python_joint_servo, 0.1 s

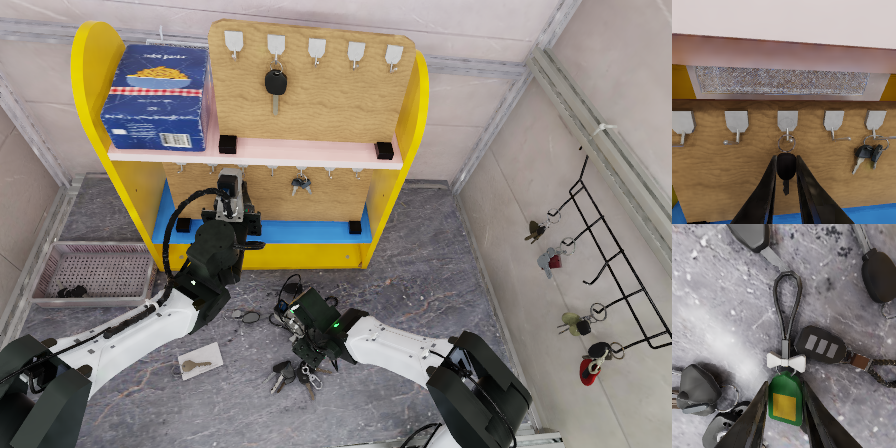R joints 42 100 52 -24 1 -10, 261 -70 18, 25 21 -94, 77 -63 6, 34. L joints -35 103 65 40 -30 1, 478 72 302, 100 -8 4, -9 -100 1, 19. Camera 1 2 861, 57 -16 -81, -9 -99 14
right.servo_j([0.739, 1.744, 0.903, -0.414, 0.013, -0.167])
right.gripper.move(0.034)
left.servo_j([-0.609, 1.794, 1.134, 0.693, -0.527, 0.018])
left.gripper.move(0.019)

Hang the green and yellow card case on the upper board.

right.gripper.move(0.029)
left.servo_j([-0.596, 1.840, 1.154, 0.725, -0.503, 0.015])
left.gripper.move(0.014)
